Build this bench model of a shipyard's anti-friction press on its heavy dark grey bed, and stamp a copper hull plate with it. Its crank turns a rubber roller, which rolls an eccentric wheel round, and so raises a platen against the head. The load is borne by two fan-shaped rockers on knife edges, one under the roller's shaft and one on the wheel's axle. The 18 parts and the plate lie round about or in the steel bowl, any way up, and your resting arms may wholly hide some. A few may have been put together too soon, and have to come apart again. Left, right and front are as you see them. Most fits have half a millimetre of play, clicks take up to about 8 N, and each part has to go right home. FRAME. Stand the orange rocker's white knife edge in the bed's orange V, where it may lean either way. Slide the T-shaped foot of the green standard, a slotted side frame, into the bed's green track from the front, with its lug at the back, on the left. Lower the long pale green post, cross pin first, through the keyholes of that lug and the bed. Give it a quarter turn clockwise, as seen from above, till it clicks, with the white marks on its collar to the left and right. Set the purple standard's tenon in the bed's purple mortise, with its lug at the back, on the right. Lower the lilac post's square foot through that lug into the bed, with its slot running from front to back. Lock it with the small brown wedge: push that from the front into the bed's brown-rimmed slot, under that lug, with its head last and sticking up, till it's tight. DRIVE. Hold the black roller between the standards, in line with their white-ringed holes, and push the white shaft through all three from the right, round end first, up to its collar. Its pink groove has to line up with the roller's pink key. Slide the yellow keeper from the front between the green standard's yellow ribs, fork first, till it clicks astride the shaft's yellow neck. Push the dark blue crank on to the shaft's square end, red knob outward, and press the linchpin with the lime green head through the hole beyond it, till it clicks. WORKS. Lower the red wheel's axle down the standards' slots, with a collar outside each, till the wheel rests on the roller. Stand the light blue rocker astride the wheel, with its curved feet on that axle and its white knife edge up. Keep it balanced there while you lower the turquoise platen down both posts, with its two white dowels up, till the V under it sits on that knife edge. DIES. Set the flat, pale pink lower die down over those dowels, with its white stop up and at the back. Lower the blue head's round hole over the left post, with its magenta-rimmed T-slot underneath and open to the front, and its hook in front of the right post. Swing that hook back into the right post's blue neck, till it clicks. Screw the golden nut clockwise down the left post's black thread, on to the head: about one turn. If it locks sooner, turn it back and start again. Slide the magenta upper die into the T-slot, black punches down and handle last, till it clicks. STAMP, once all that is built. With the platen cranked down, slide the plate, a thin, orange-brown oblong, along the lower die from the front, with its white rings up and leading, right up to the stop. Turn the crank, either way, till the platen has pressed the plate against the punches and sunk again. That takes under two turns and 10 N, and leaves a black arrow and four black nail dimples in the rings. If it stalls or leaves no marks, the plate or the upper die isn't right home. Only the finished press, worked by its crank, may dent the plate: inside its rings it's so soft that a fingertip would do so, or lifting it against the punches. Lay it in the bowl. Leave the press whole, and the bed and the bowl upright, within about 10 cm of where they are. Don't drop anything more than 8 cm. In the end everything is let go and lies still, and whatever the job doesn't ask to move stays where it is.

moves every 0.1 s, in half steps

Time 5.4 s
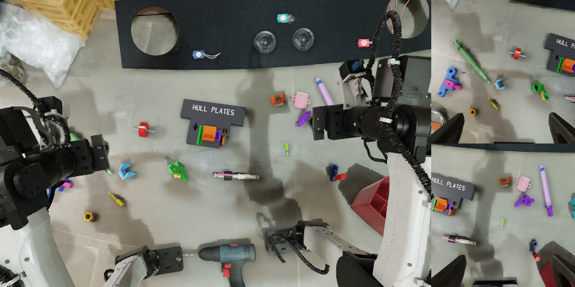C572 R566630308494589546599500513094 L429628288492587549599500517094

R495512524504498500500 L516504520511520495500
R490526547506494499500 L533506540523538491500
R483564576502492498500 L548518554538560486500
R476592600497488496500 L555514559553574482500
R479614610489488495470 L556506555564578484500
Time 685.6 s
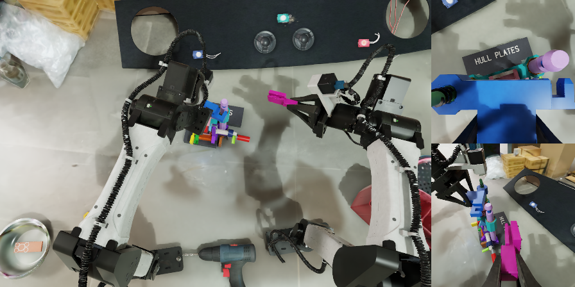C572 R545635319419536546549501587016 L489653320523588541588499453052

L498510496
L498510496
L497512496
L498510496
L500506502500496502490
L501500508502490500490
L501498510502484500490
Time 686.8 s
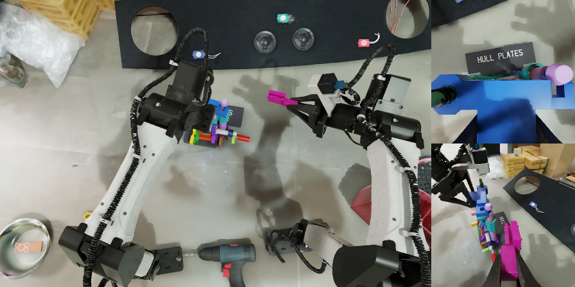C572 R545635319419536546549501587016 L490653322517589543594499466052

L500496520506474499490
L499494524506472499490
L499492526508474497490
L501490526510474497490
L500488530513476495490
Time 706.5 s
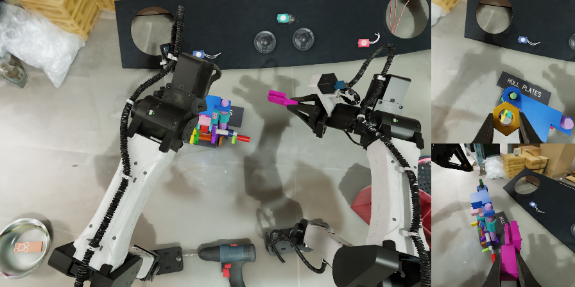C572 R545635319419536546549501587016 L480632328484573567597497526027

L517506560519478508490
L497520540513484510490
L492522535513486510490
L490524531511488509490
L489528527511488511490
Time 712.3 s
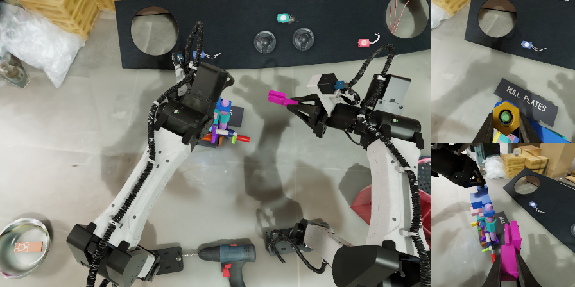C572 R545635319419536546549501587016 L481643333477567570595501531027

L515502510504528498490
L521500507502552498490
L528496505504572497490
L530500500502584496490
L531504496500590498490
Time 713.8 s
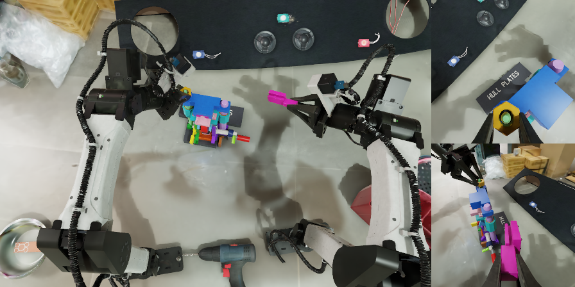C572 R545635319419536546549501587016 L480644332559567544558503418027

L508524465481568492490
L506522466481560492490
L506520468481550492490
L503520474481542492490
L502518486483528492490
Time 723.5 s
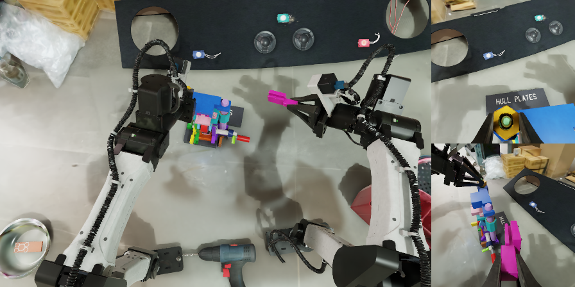C572 R545635319419536546549501587016 L481644335529556578593501464028

L526514465500592498500
L527516463498592498500
L523516459494590497500
L520518454492590497500
L516518454493584495500
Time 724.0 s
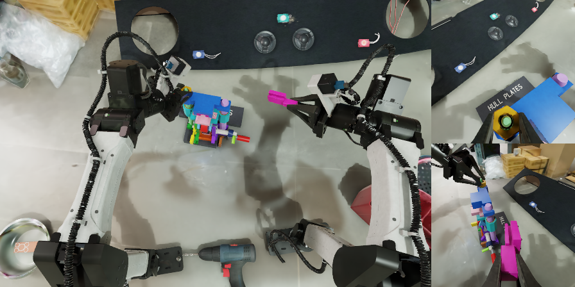C572 R545635319419536546549501587016 L481644334562555556566500425028

L512516451491580495500
L510514455491570495500
L505512456491562495500
L503510462493552493500
L502508470495544493500
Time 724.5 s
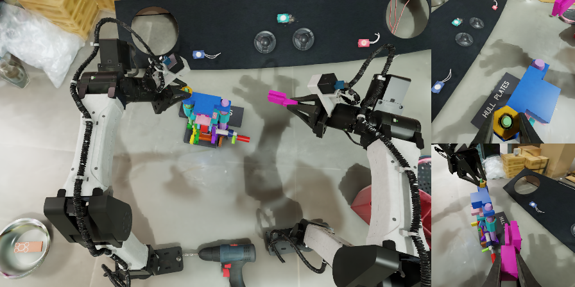C572 R545635319419536546549501587016 L482644334578555529535500406028

L500504484497530494500
L497504496500520496500
L497504496500510496500
L497504496500506496500
L497504496500504496500
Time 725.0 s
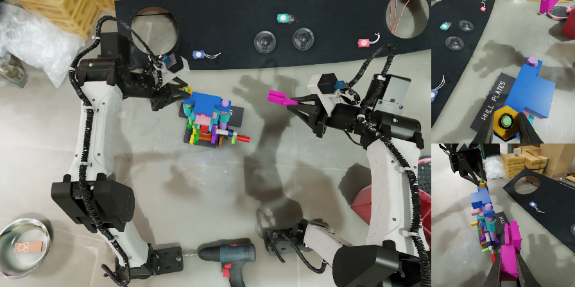C572 R545635319419536546549501587016 L482644334581555522526500403028

L497502496
L497502496
L497502496
L496502498
L496502498
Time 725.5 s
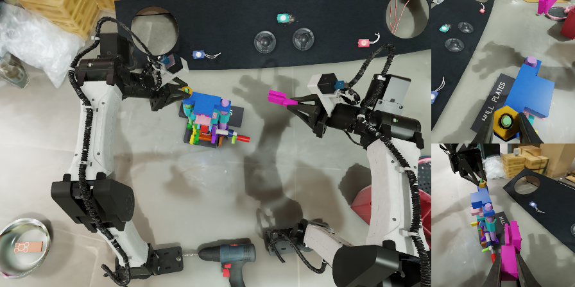C572 R545635319419536546549501587016 L482644334582554521525501403028

L496502498
L498502498
hold
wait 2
L500498500
L502494500500500498500
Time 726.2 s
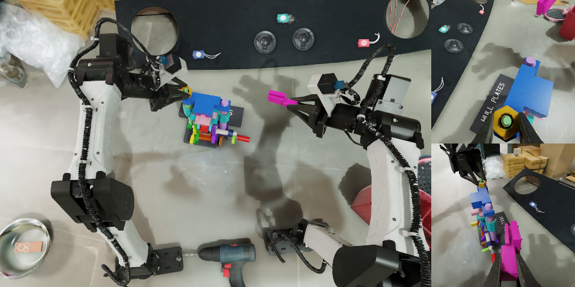C572 R545635319419536546549501587016 L481644333582553521524500403028

L502494500500500498523
L502494500500500498523
L504492500502500498515
L504484500
L506480499506500497500
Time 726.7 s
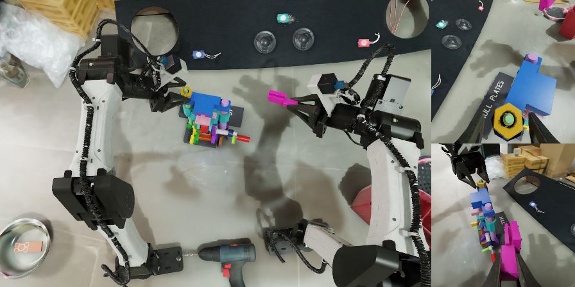C572 R545635319419536546549501587016 L481646334582554520525498403049

L506478499506500497500
L498482514503482506500
L490484529498462514500
L482478528493434525500
L477460525492412533500
L479454522493398537500
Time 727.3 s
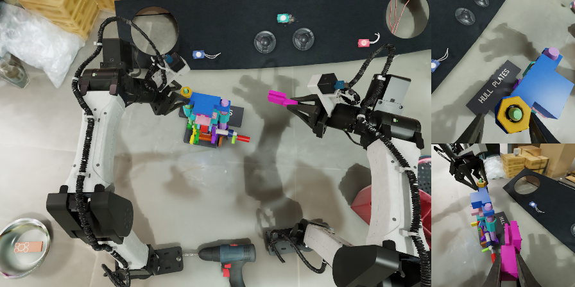C572 R545635319419536546549501587016 L479648334566568533551492415050

L480454518492390533500
L478460517491386525500
L472466519494382519500
L469466522501378510500
L469460522511376505500
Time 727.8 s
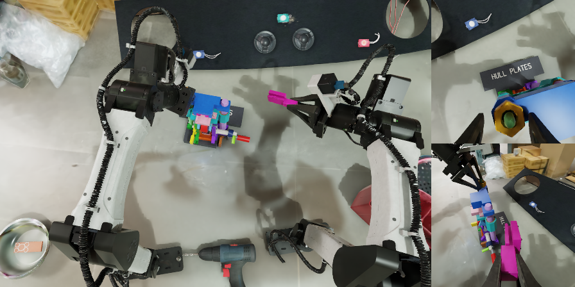C572 R545635319419536546549501587016 L480647333525583550592497460050

L468450518526376501500
L468446516538376499500
L468448512548382500500
L469450510554386503500
L473456509554400507500
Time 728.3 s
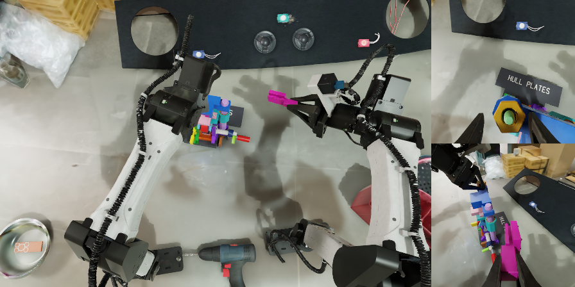C572 R545635319419536546549501587016 L480646332483577562598504521050

L477462507551412510500
L479478509543428511500
L483484508535442514500
L483478506533450514500
L486474502531456514500
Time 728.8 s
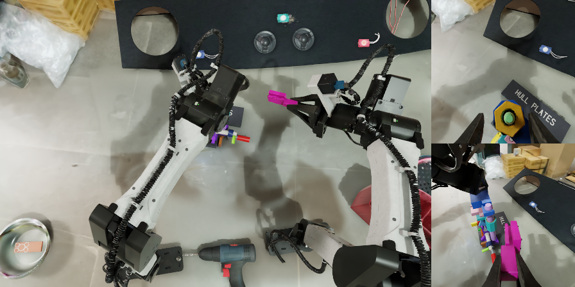C572 R545635319419536546549501587016 L480647333458565563586505551050

L491480505525464513500
L499484508521474511500
L497482506517482508500
L494480501515486508500
L494476501513490508500
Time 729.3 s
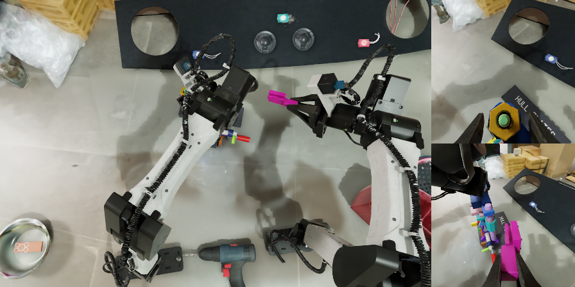C572 R545635319419536546549501587016 L480648334448560561578504562050

L496476502513492508500
L498478504513494508500
L498478504513494508500
L498480504511494505500
L496484503507496505500
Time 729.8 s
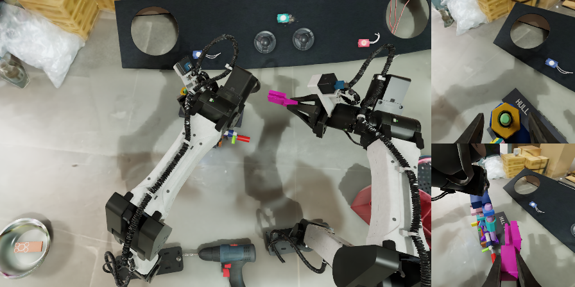C572 R545635319419536546549501587016 L480646334446556562577503564050

L496490502506496503500
L498496502
hold
hold
hold
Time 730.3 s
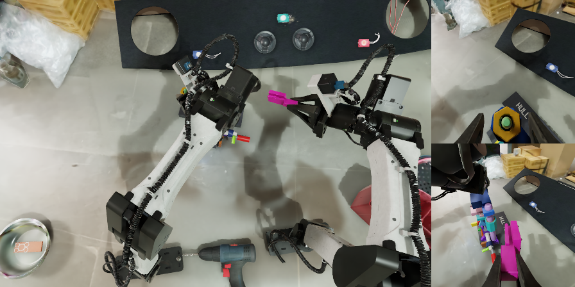C572 R545635319419536546549501587016 L479645334444554563576503565050

hold
hold
L502500500498502500471
L502502500498502500471
L502502498498502500484
L500502498498502500494
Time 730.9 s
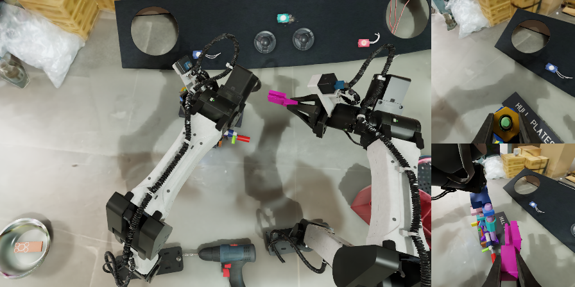C572 R545635319419536546549501587016 L479644334444554563576502565028

L500502498498502500494
L500504498498502500494
L511500511500516498504
L519498525502528496500
L525494525505548495500
L529492526505562493500
L534490520505576491500
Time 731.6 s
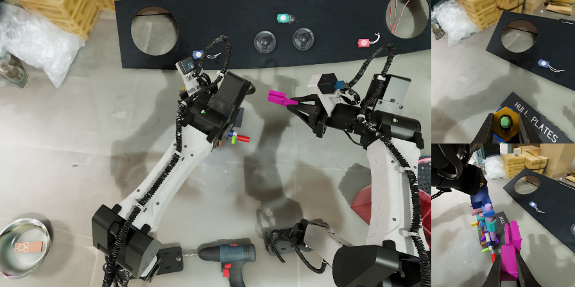C572 R545635319419536546549501587016 L480644335452553570584506554028

L536492518503584492500
L537494513503590494500
L537498507502594496500
L538500499502596496500
L539504493502598496500
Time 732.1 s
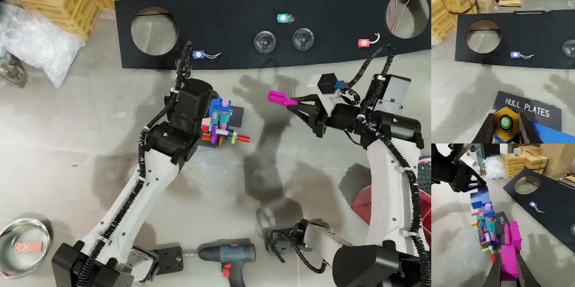C572 R545635319419536546549501587016 L481645335492555583600503507028

L538508488500598498500
L536510482500596498500
L535512476500596498500
L532514472500596496500
L528516465498594496500
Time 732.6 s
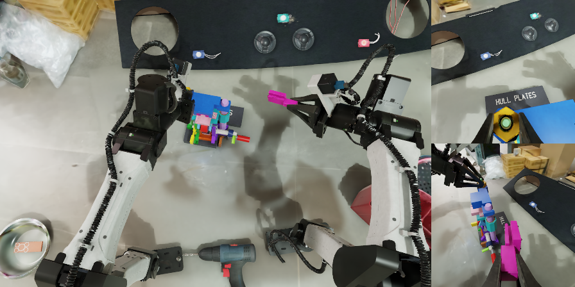C572 R545635319419536546549501587016 L481645334533556576591502459028

L527518463498594496500
L527520463495592495500
L525522459493592493500
L519522456491588493500
L514522453489584493500
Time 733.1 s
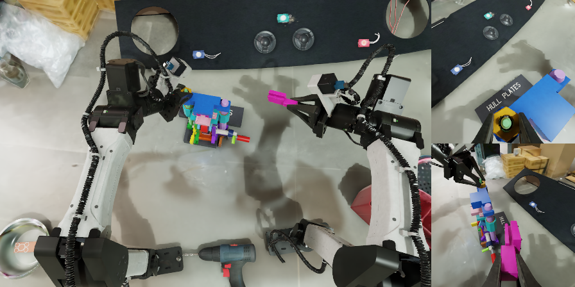C572 R545635319419536546549501587016 L482645334565556552562501421028

L511520457489574493500
L507518459491568493500
L504516466493556493500
L501512474493546493500
L500510484495532493500
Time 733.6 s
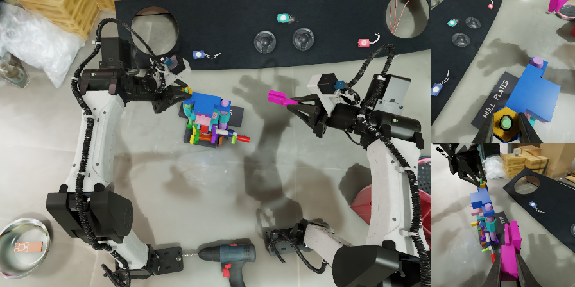C572 R545635319419536546549501587016 L482645334578556527531501405028

L497508496497520492500
L496508498497512492500
L496508498497508492500
L496508498497504494500
L496508498497502494500
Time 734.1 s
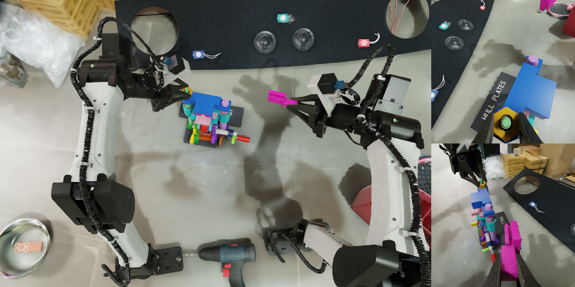C572 R545635319419536546549501587016 L482645334580556522526501403028

L496508498497502494500
L496508498497502494500
L496508498497502494500
L496506498497500496500
L498506498
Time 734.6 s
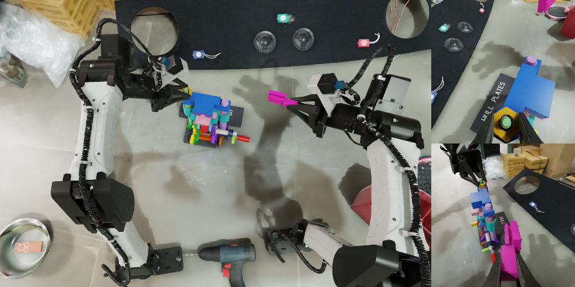C572 R545635319419536546549501587016 L482645334581554521525501403028

L498508498
L498506498
L500506500
L500506500
L500506500
L500506500
L500506500
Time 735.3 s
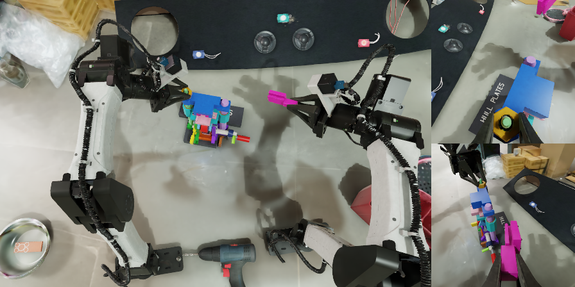C572 R545635319419536546549501587016 L482645333582553521525500403028

L500506500
L500500500500500500500
L500494500
L500494500500500500523
L500494500500500500523
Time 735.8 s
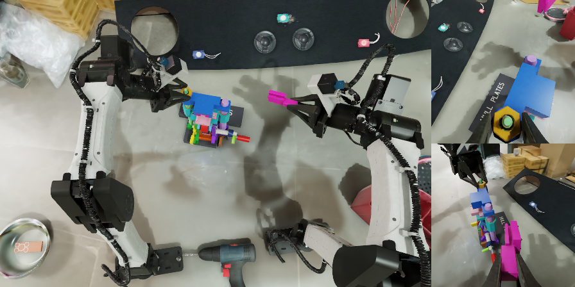C572 R545635319419536546549501587016 L481646334582554521525499403042

L502490498500500498515
L504480497503502494500
L507472495505502493500
L506470497505502493500
L499472512502482502500
L491476527501462512500
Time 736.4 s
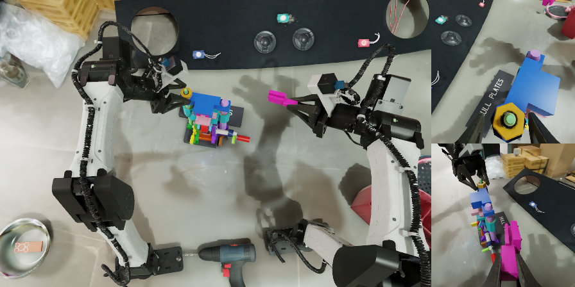C572 R545635319419536546549501587016 L481649334580556521529494404049

L483472526493432523500
L475460527494410535500
L479448522493398539500
L477446519493390537500
L473458521493384527500
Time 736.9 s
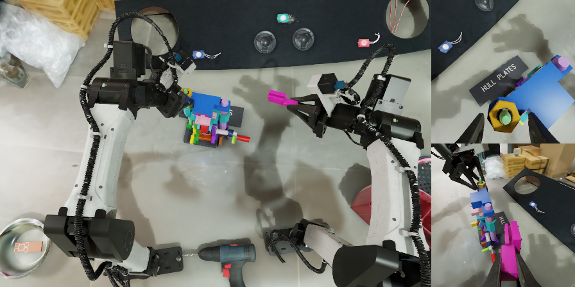C572 R545635319419536546549501587016 L480647332550576542570493429049

L465468522493378521500
L463466526503374512500
L463458526513372508500
L463450524526372503500
L463450524536372502500
